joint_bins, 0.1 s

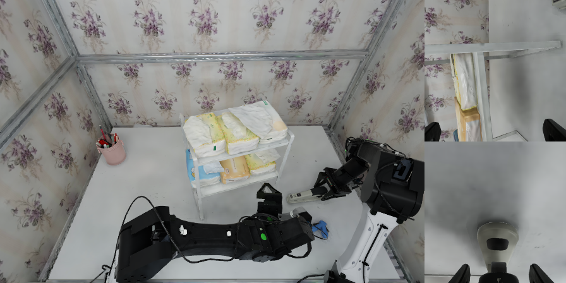R joints -23 123 88 -68 -21 55, 341 -383 38, -5 41 -91, -99 -16 -2, 53. L joints -79 116 84 -17 -62 41, 236 -134 174, 93 -14 -35, -36 -2 -93, 93. Camera -115 23 807, 69 2 -73, 1 -100 -1

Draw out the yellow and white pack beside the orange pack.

128 126 132 120 128 127 158 128 132 131 135 125 136 255
